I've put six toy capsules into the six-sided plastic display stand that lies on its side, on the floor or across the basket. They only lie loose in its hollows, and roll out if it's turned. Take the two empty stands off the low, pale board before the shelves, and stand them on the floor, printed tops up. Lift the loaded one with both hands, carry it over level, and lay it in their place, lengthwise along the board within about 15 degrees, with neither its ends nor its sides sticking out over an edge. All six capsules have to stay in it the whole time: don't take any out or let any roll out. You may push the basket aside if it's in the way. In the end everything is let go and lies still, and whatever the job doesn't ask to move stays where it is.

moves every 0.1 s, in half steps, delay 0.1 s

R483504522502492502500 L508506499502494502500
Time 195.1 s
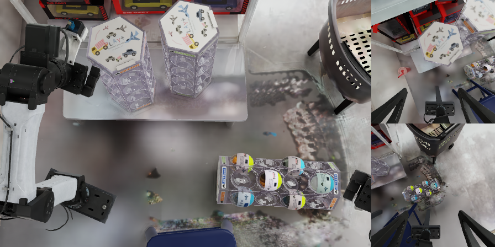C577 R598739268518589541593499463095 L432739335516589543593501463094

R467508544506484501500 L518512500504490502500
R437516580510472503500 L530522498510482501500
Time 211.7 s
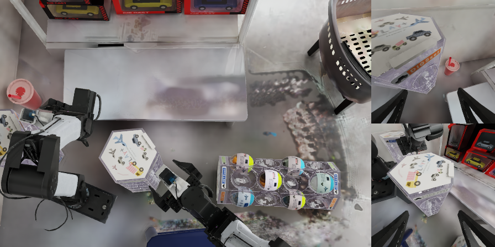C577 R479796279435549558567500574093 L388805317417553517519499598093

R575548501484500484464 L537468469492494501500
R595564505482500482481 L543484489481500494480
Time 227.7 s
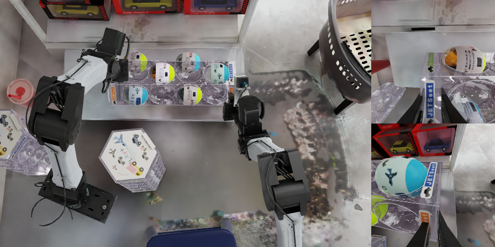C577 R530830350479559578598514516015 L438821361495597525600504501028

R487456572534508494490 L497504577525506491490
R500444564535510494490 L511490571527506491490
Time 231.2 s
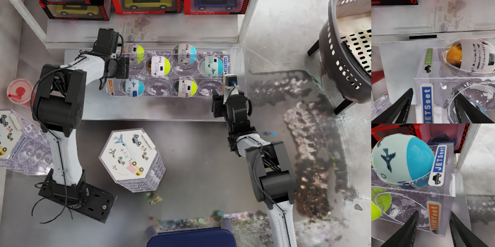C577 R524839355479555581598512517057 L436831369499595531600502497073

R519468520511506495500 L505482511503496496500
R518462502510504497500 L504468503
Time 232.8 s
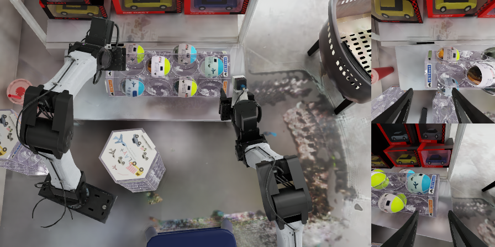C577 R529819348483550585599509514057 L437808367500594533600500499073

R497498494 L498496496
R496492498 L498498496
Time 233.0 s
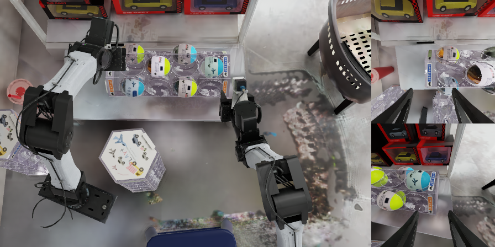C577 R529820347484551584599508514057 L437807367500594533600500499073

R496490500
R496492502
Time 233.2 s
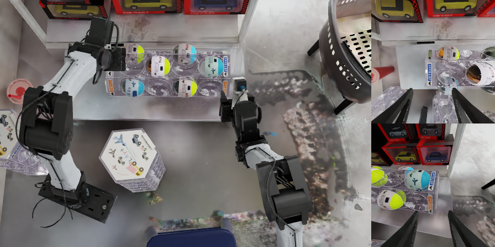C577 R529819347484551584599508514057 L437807367500594533600500499073

hold
hold
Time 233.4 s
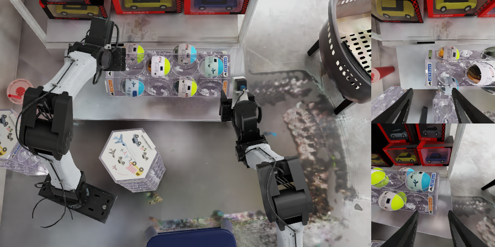C577 R529818347484551584599509514057 L437807367500594533600500499073

hold
hold
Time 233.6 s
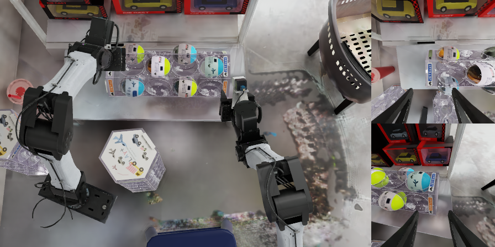C577 R529818347483551584599509514057 L437807367500594533600501499073

hold
hold
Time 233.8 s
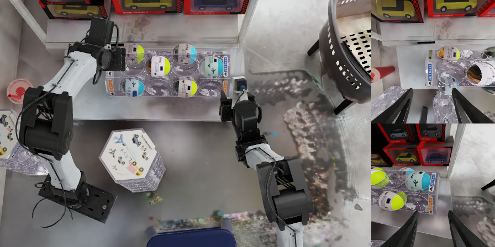C577 R529818347483551584599509514057 L437807366500594533600501499073

hold
hold
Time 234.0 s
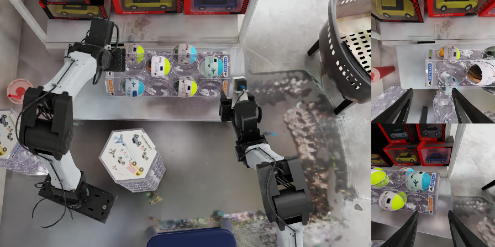C577 R529818347483551584599509514057 L437807366500594533600501499073

hold
hold
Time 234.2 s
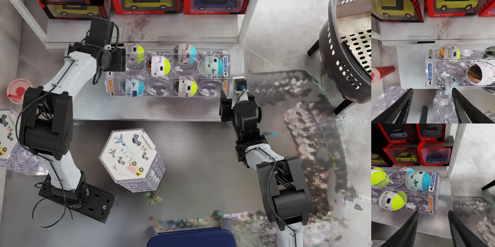C577 R529818347483551584599509514057 L437807366500594533600501499073

hold
hold
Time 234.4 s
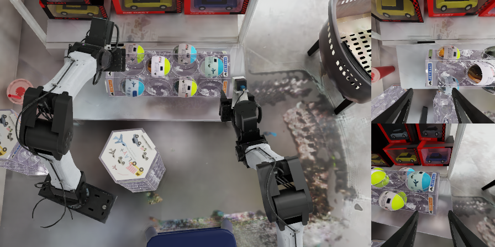C577 R529818347483551584599509514057 L437807366500594533600501499073

hold
hold
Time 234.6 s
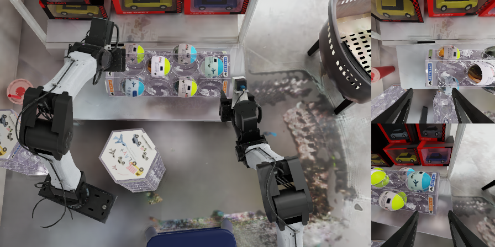C577 R529818347483551584599509514057 L437807366500594533600501499073

done
